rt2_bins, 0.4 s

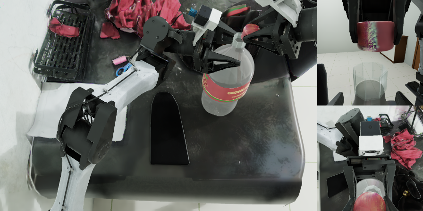R 378 -124 372, 28 80 -53, 94 -34 0, 34. L 387 -111 295, -28 -95 12, -96 28 0, 65. Camera -13 18 870, 42 7 -91, 3 -100 -7

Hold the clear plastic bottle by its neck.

0 130 136 127 127 130 129 191 128 128 128 128 128 128 89
